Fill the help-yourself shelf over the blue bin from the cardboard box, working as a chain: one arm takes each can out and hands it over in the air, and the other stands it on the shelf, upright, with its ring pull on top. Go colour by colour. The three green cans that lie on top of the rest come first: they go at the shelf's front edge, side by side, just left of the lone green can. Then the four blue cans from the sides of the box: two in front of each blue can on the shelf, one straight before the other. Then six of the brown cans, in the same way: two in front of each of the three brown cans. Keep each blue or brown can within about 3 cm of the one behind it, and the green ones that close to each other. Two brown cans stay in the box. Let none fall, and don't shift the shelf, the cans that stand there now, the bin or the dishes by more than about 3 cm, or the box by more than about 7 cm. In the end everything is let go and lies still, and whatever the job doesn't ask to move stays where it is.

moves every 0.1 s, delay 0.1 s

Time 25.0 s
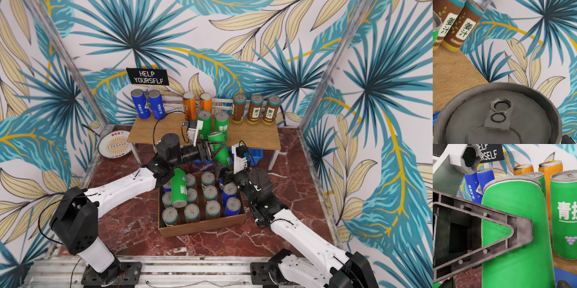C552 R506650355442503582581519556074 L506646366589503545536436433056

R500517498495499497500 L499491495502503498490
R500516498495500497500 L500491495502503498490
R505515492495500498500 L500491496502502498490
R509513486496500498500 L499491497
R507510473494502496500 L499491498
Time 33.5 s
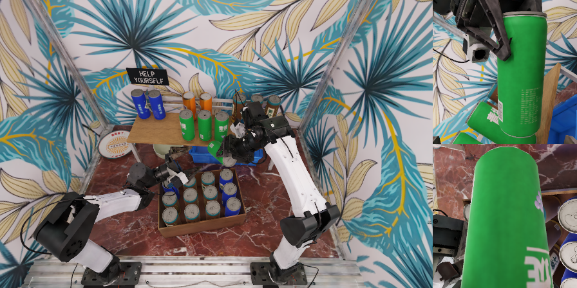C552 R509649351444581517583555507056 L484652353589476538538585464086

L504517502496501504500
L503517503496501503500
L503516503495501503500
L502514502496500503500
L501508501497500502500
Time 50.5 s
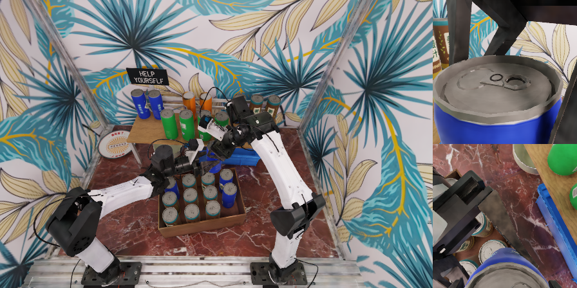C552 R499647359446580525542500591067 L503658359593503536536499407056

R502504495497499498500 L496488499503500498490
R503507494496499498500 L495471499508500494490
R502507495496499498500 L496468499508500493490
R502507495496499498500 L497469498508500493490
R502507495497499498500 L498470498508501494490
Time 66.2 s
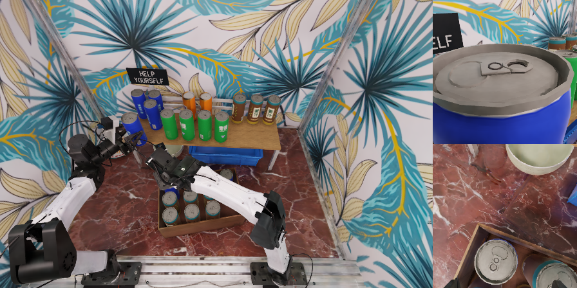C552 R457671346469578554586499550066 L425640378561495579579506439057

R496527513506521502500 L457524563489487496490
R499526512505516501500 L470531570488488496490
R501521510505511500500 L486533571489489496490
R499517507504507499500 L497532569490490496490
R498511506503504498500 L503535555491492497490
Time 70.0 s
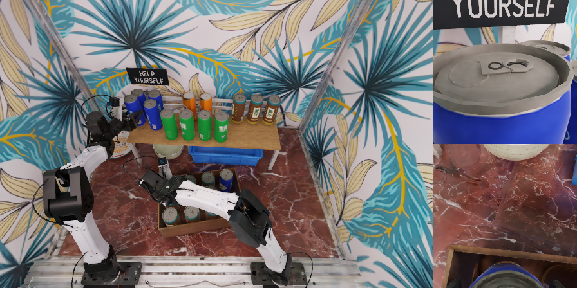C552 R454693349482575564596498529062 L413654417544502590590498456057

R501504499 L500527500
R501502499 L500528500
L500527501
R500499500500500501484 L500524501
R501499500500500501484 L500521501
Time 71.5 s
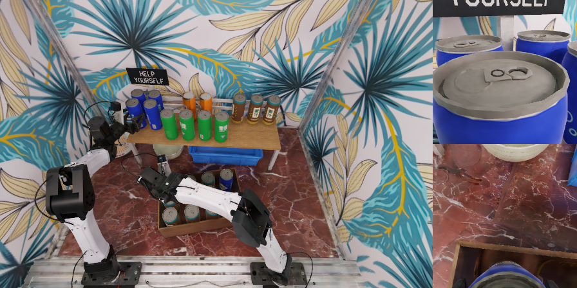C552 R454688348482576562595498530056 L413657417545498590590501455069

R500485502 L490510480495500499500
R497483504503501503490 L483508464496500499500
R495482505504501504490 L476493452
R494469505504498505490 L475479437504504501500
R494459505504496504490 L478473428506509501500
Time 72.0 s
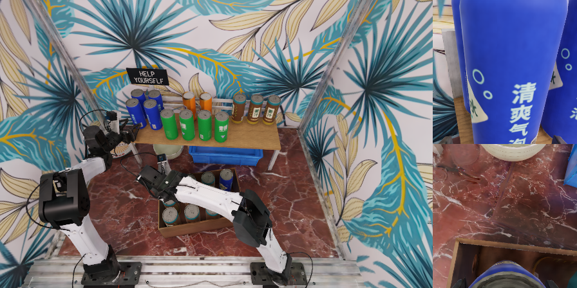C552 R455686348483577562595497530056 L407665406543505590590496458069

R496441504503489503490 L501475422505516501500
R499428501501484501490 L521480421504522501500
R502421500501475500490 L548484427502527500517
R506422500500469498490 L564488434501530500517
R527447503499464495490 L571491441500530500510
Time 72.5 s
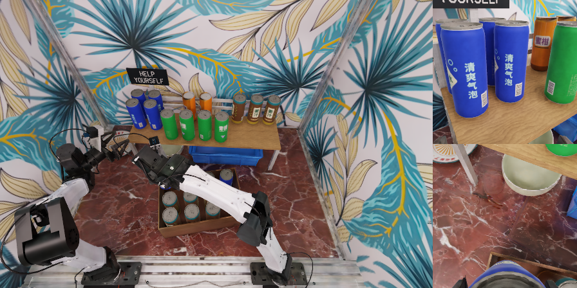C552 R452659349467572561590503544056 L408657378557500582582500443081

R545469504498461493490 L575495444498530499500
R565499506497462491490 L573498445496529499500
R573501507499464495490 L570501446494528499500
R570494506501464502490 L570503451493525499500
R562486507504463507490 L571505456493523499500
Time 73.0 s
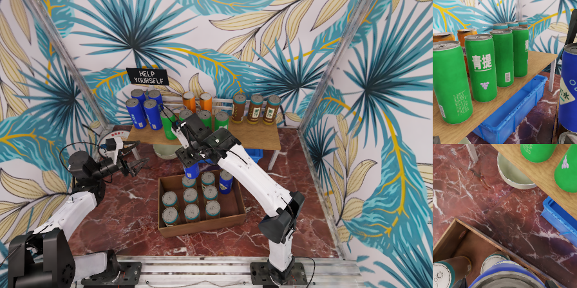C552 R483651357456580542569500573056 L441651356586498552552504414086

R542486504505466508490 L569509470493517500500
R527493498503469507490 L563511483493511500500
R506499490501475505490 L558513499493503501500
R491499485499480506490 L557514511494498501500
R486498486499485506490 L547509518496495501500
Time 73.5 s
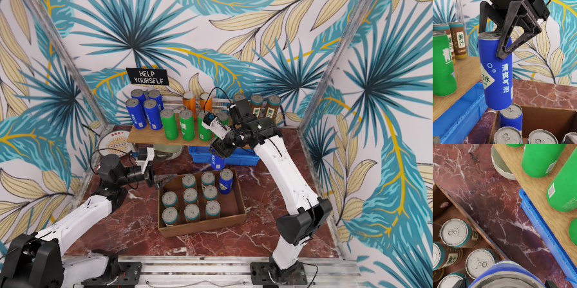C552 R500648362446577534552498586056 L468654345595499531531500405086

R487498489499489506490 L537502519500493501500
R489498492499492506490 L518495516502493500500
R489498493499493506490 L506492512503494500500
R491498494499495505490 L500492508503496500500
R493498496499496504490 L500493506503498500500
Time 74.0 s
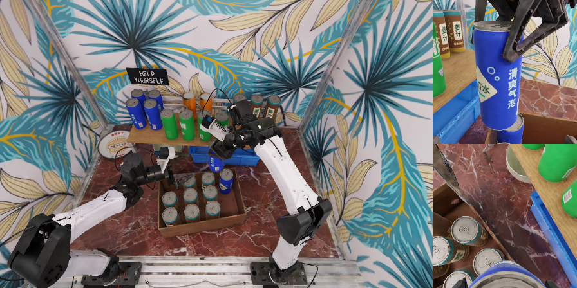C552 R498649360442576528544500590056 L480657349594502535535496407086

R495496498500498504490 L501493504
R496496500501499503490 L501493503
R498497501 L501494503
R500497501 L501498501
R501497500
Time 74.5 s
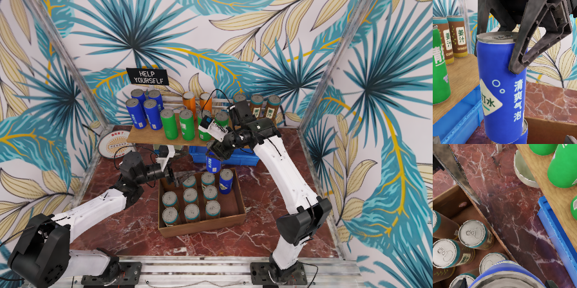C552 R497648359439574527542502591056 L480655350593501536536499407086

R501498499 L501502500
L501502500
L500502500
hold
hold
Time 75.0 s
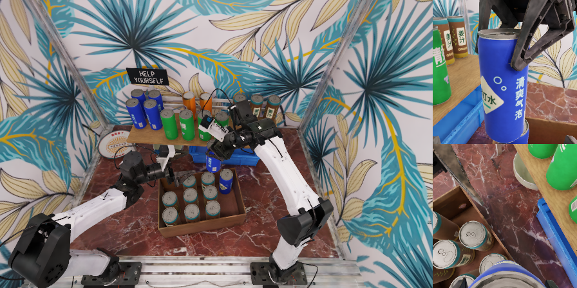C552 R497647359438574527542501591056 L480655350593501536536499407086

hold
L511502503
L521502507
L537503514499500501500
L546503519
L545501520
L539501519501497501500
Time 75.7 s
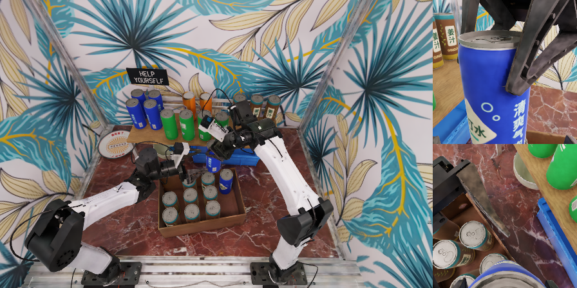C552 R497647359438574527542502591056 L493657354594502533533498406086

L525500515501496501500
L516499512501496500500
L507500507501497500460
L502501505500498500460
L500500503500499500476
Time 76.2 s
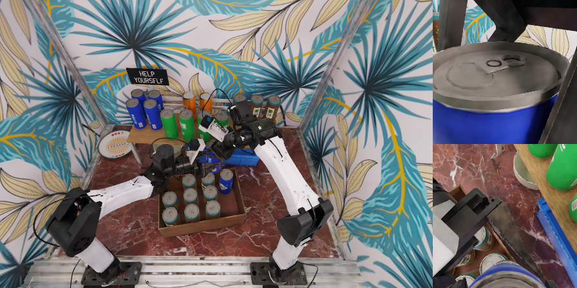C552 R497647359438574527542502591056 L503657358593503535535499407062

L500499502500500500489
L500499501500500500489
L500499502500500500489
hold
hold
hold
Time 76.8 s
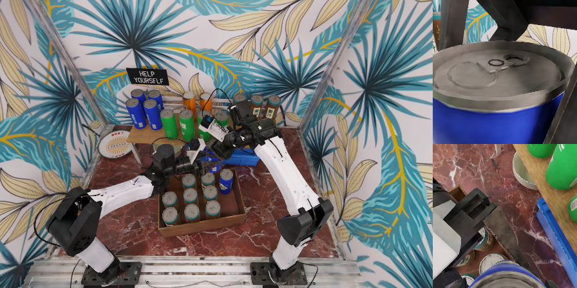C552 R497647359438574528542501591056 L503657359593503535536499407056

hold
R500501500500499499519
R500501500500499499519
R500501499499499499515
R501503498 L499487499504500497490
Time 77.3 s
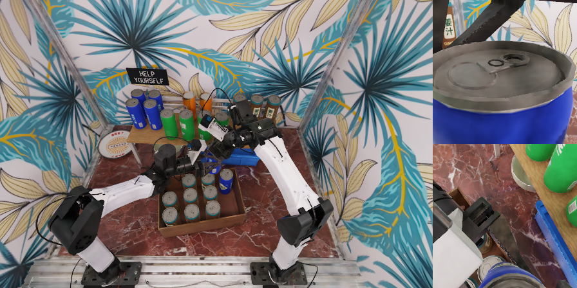C552 R497647360438573529542500591074 L503663359593510535536495407056

R502503498 L499478498507500495490
R502505497497500498500 L499478498507500495490
R502507497497500498500 L499478498507500495490
R502507498497500499500 L499480498506500495490
R508503496 L498483498505500496490
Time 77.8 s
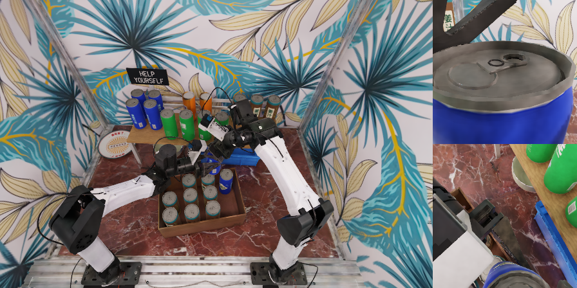C552 R497646359438573529542500591074 L503661360593508536536496407056

R515498493 L498487498504500497490
R530491485 L499491498
R544482479499502500500 L500497498
R541491479500511500500 L489501503499497501490
R530505482499519500500 L478502507498494501490
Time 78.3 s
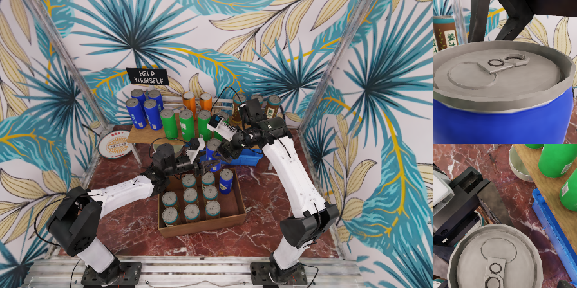C552 R506644358440574529545501589074 L503656359593502536536500407056

R515525492498526500491 L456498514498489501490
R507532509499533500491 L437498522497484501490
R503534521501537500495 L426500527496481502490
R504531526503540500500 L424503527494480502490
R506527526504541500500 L426508526493480502490
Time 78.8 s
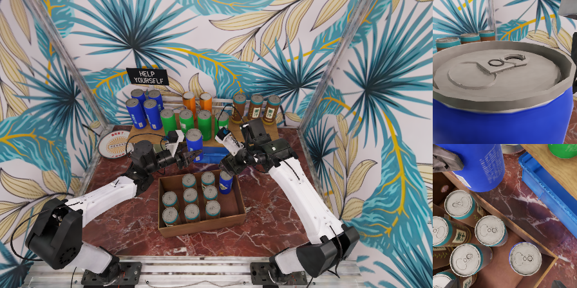C552 R511656351453579539567503574066 L482648366585497552552504415056

R508525525505542501500 L426512526491481502490
R509526524506541501500 L426514527490481502490
R510529521506539502500 L426514528489481501490
R510529519506533502500 L428515530490481500490
R509530517506528502500 L431513533490481500490
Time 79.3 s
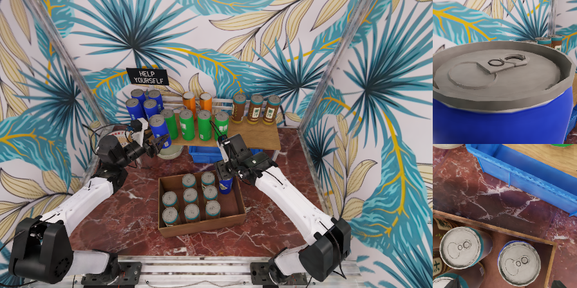C552 R511670355476581553591500541066 L449642377566496575575504434056

R507527515506521502500 L446516542492481499490
R505526513506517501500 L460517552493481499490
R503518512505512501500 L481529551493486499490
R502510511505509501500 L494537543493491499490
R502504510504507501500 L500535533495495499490
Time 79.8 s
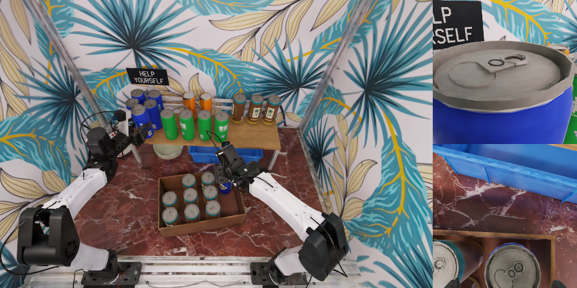C552 R513679356486580558597500524066 L430645391547499588588501453056

R503503508504505500500 L505527527498497499490
R503504506503504499500 L504513520
R503505505503504499500 L502505513
R503505504502503499500 L500500509
R502504503 L500501508
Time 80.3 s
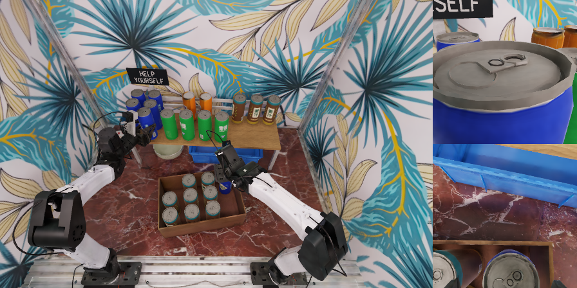C552 R513680358487578561598500520066 L431654397545502589589499455056

R501501502 L500503508
L500505508
L501506507
L501507505
L501506502
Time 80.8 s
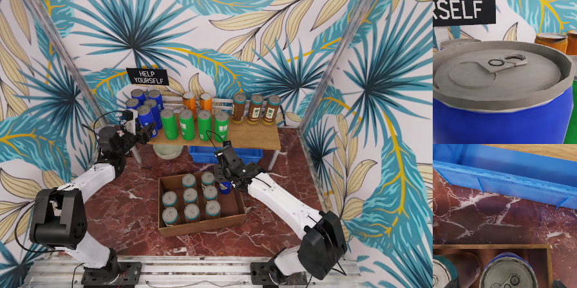C552 R513680359488577562598499519066 L431653399544501590590499456056

L501502501
hold
hold
hold
hold
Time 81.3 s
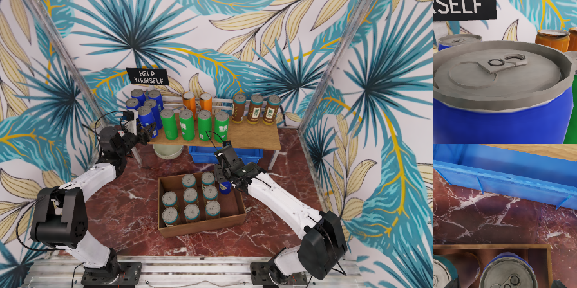C552 R513680359488577562598499519066 L431654399544501590590499456056

hold
R500508499 L500509500
R500515500 L500516500
R499519500 L500522500
R498517502 L500528499
R496514504 L500526497
R496513505 L500520496
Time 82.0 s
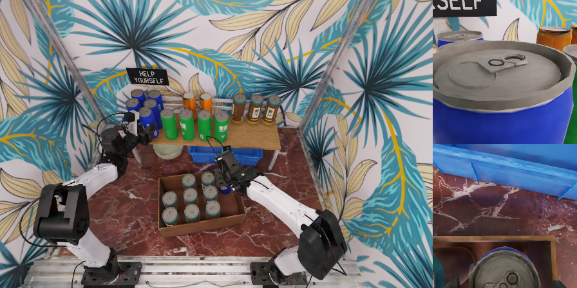C552 R514688357490579560598498519066 L431658400544501590590499456056

R496512505 L500513496
R496512505 L500510496
R496510505 L500511496
R496509505 L500512496
R496504505 L500512496497501500514
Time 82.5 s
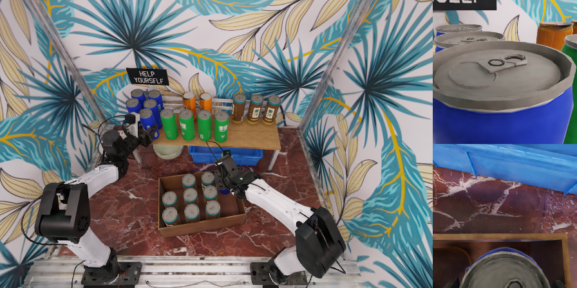C552 R514693357490579561598498519066 L431658400544500590590500456056

R497501504 L500509497498501500514
R497499504 L500509498497500500511
R498499503 L500516499493500501500
R498500502 L500518499492500501500
R499500502 L500517500492500501500
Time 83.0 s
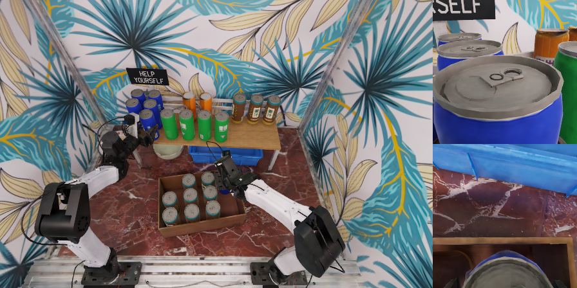C552 R514694358489578562598499519066 L431657399544496590590501456068

R499500501500500501494 L500515499493500500500
R499501501500500501494 L500510499495500500500
L500505500
L500501500
L500498500
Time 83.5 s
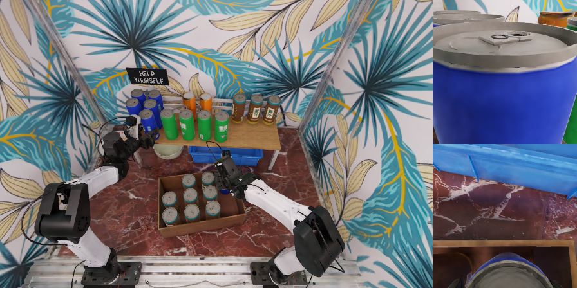C552 R513694358488578562598499519061 L431661399544502590590498456068

L500496500
L498496496
L496496493
L492497485
L490497480
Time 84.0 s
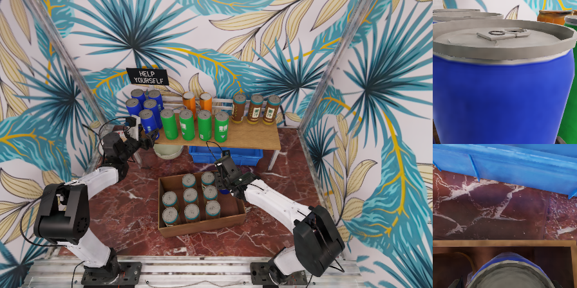C552 R513694358488578562598500519061 L431662398544503590590498456068

R500499499500500500483 L486497475
R500499500500500500483 L485495474
R500499499500500500488 L486494471502503500500
R500499500500500500488 L488494469502505500500
R500477500500500500488 L501494466502510500500
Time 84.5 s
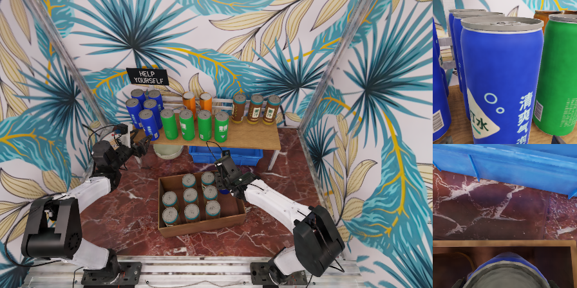C552 R513694358488578562598500519056 L426661387543503590590498457068

R501455500 L515495464501515500500
R500455500 L529497466500518500518
R498459505504501502490 L536499469499519500518
R499472505505501502490 L540502473498518500510
R501479504504501502490 L544504475498518500500
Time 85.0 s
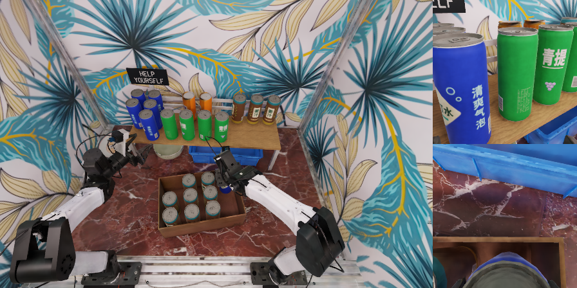C552 R513688357489581558598499520056 L432656375557500582582500443086

R499477506505501503490 L543505476498517500500
R497475508507501503490 L542505477498516500500
R496465508507498504490 L541504478498516500500
R497458507506496503490 L541503479498515501500
R499444504505491502490 L540503479498515501500
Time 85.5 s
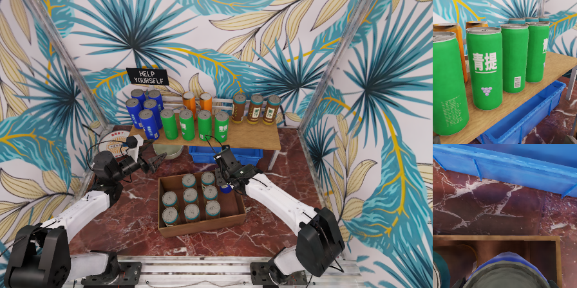C552 R513685358489580559598499520056 L449656366574500568568500426086

R501435502503485501490 L540502479498515501500
R502430499502478500490 L540500479499515500500
R502430495501471499490 L540498480500515500500
R497441493500466498490 L539496481500514500500
R491453492498463497490 L538495484500514500500
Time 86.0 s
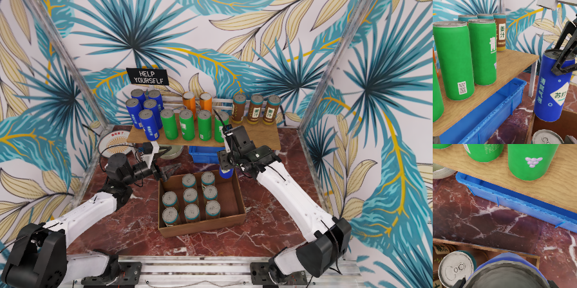C552 R513656361474576560592501538056 L466657356586501552552498414086

R479479492496459496490 L534495488500512500500
R469500491494456495490 L530497491500511501500
R463512490494456496490 L523500494499508501500
R460512490495456498490 L518501497500506501500
R466507492497463501490 L512501500500504501500
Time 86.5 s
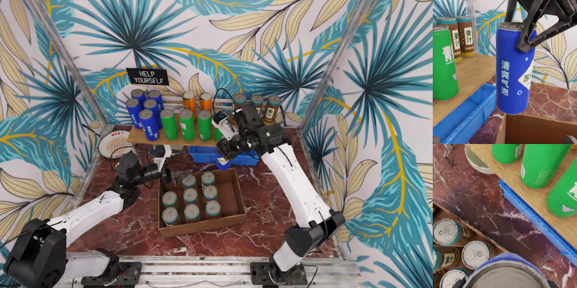C552 R507646361454578543568499574056 L478655350592501539539498408086

R472503492498470502490 L507501503
R481502491498479503490 L505500504
R488502492498486503490 L504500504
R492503493498491503490 L504500504
R493503495498493503490 L504500504
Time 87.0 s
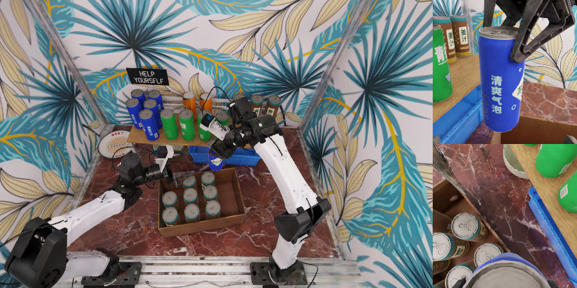C552 R500646360446578530546498589056 L479655349593501537537498407086

R493503496498495503490 L503501503
R493503496497495503490 L502501501
R494503497497496503490
R496504498497497502490
R497504500
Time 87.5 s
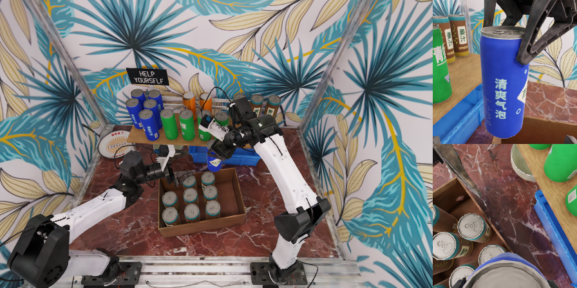C552 R499646358443577527542500591056 L480655350593501536536498407086

R499503500
R500502500
hold
hold
hold
